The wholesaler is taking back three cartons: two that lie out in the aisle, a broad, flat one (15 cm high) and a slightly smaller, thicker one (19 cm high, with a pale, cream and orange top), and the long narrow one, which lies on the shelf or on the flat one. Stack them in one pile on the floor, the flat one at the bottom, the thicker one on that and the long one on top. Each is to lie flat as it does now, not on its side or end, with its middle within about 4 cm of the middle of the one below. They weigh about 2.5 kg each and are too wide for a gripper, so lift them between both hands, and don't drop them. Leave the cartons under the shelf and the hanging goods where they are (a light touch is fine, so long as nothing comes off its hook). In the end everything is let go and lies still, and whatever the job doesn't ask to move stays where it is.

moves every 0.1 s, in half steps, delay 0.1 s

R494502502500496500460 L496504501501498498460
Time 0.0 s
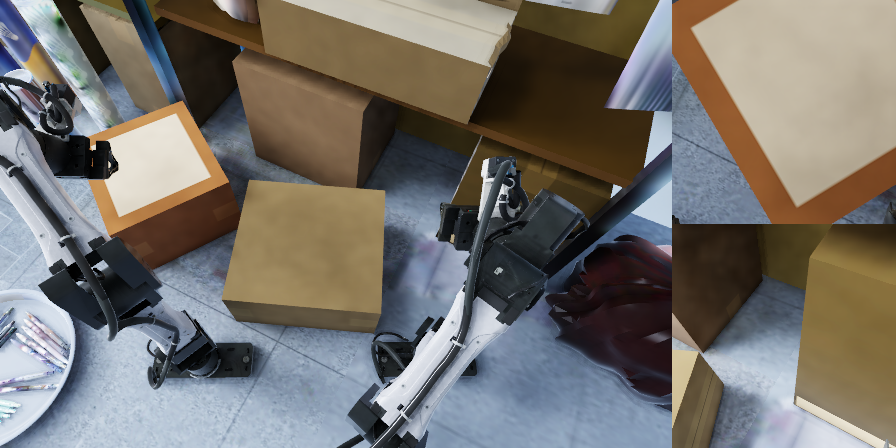C560 R559647343500555583600501499092 L392648365500589546600500499092

R489504505500494500460 L494506502501494496460
R476510511499484502460 L487514504502488487460
R464512519499478504460 L476520505504480480460
R454514527501470504460 L469530507508474470460
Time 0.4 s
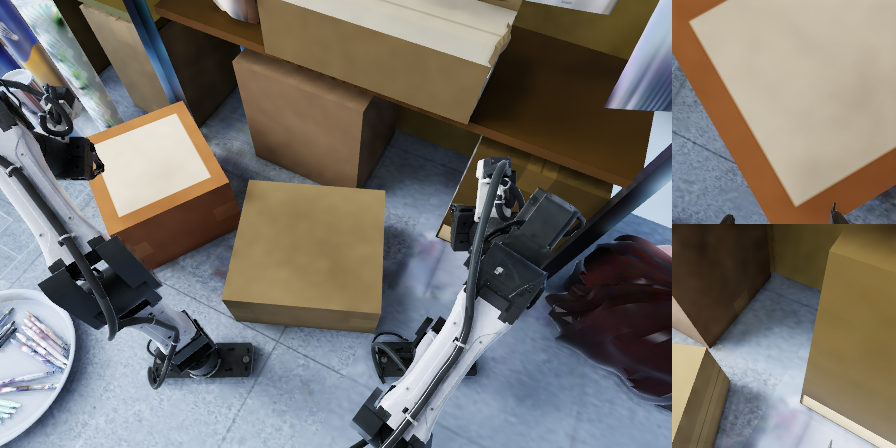C560 R556649344494556583600502506022 L391650364502589545600497503022

R445520532500466506478 L467534510507470462479
R441524533497464509500 L472534511508470458500
R437526534495464510500 L472532511508470458500
R435526534495462510500 L474530510509470455500
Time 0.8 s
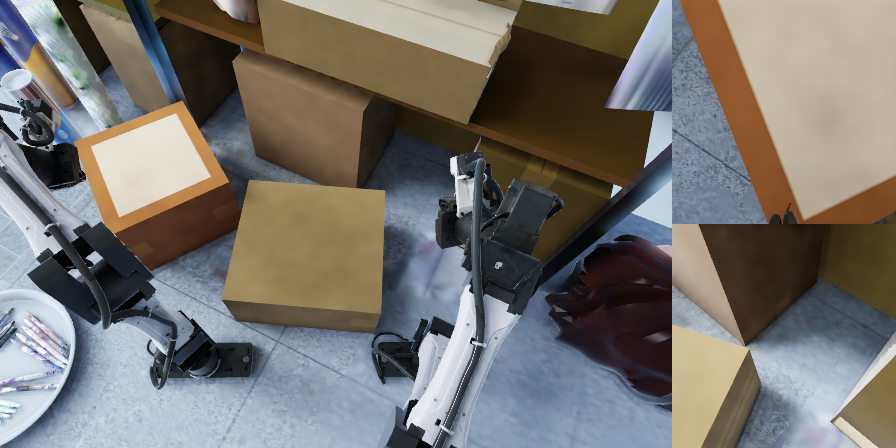C560 R546652349475555579596504528000 L385656364510588546596479519000

R431526534497462509500 L474528510509468455500
R426528533497462509500 L474528510507468456500
R420528531497460509500 L476526510507468456500
R443518519497474509500 L485516511507478469500
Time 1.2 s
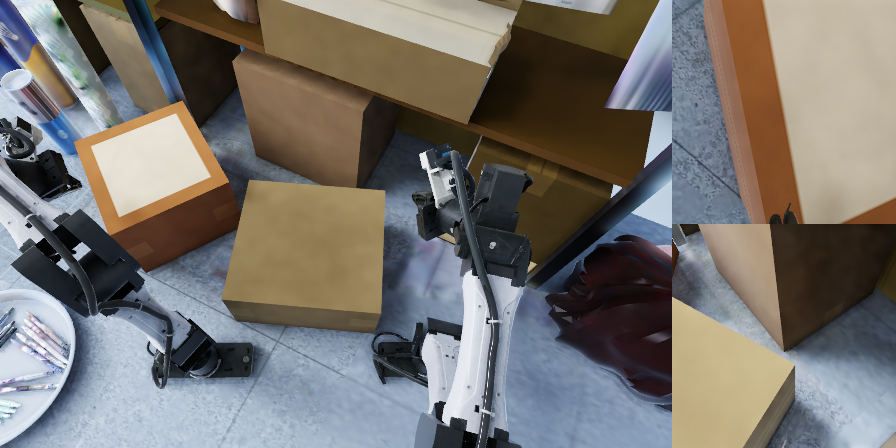C560 R536656354459556572589506546000 L380662364519585549587462533000

R441518518497474509500 L486516509507480469500
R432518523499470509500 L483516507507478467500
R439516519496474507500 L483516505506480471500
R437524519494474508500 L485518505505478469500
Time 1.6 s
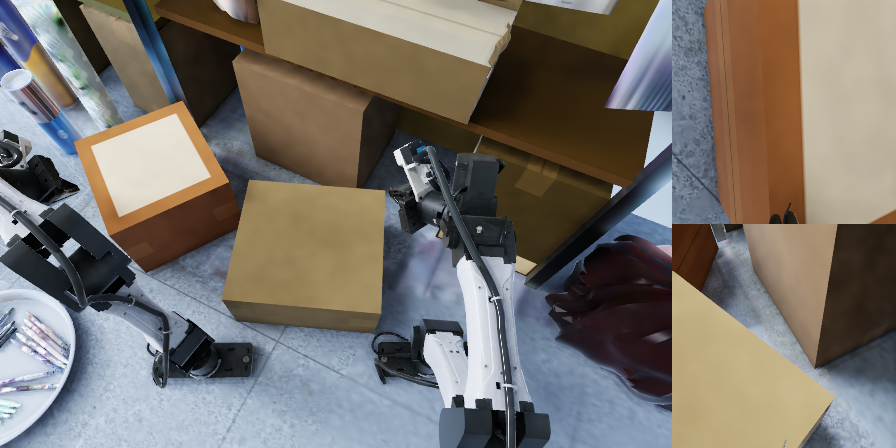C560 R527660358447555565580508559000 L377665364525582552576450542000

R429520522499472509500 L485516505505478467500
R434518518498474507500 L485514505505480469500
R430522517496472507500 L483518505505478467500
R423520522498470507500 L485516507505478467500
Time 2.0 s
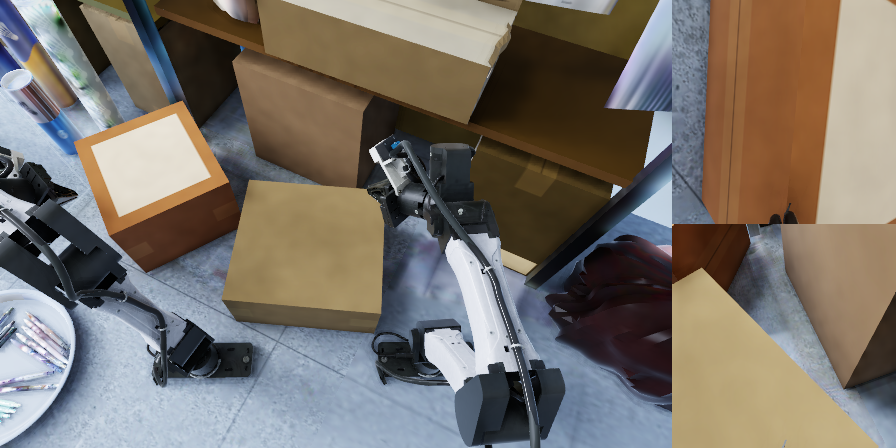C560 R517664363438555556572509569000 L374669364531578554564441549000

R426514517499472509500 L487514504505478469500
R425520515498472507500 L489518504503478468500
R422518518500470508500 L487518504502478466500
R422520518499470509500 L487518504503478468500
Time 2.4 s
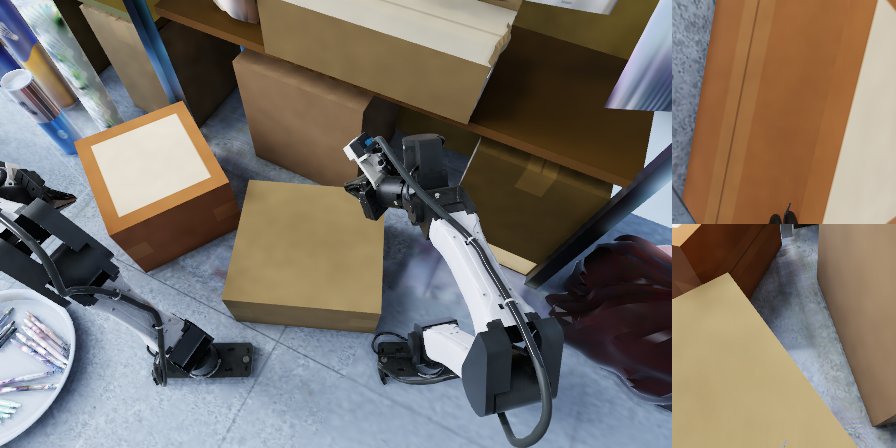C560 R504669368429554545559511580000 L372673364536574557548433556000

R420518518500468508500 L485520507502478466500
R415508522503468510500 L487518506502476466500
R417498523507468510500 L487516506502478466500
R417490530512466511500 L489518505502478466500
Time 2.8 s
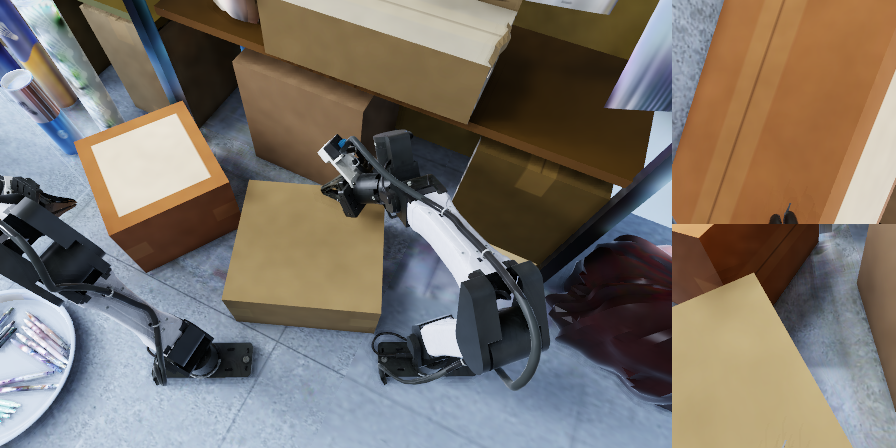C560 R494676371423554534549515586000 L370676364540570559534429561000

R414486533512466513500 L488520508502478464500
R417486530512466513500 L490518507502478466500
R416488528513466515500 L492520509500478465500
R413488531514464517500 L492520509500478465500
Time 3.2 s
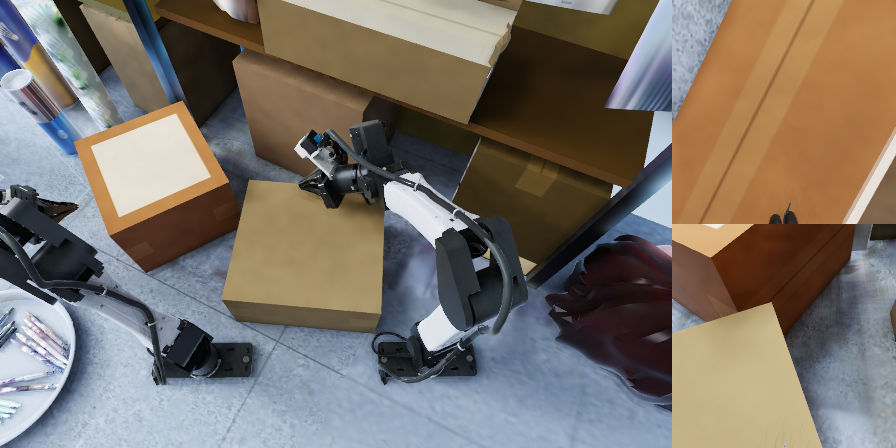C560 R482679376417551524536514592000 L369680364544565562517426565000

R418488527511466515500 L492520509500480466500
R418492525512466517500 L494522508500480465500
R415490528514466519500 L495522510499480463500
R420490525512468519500 L495520510500480465500
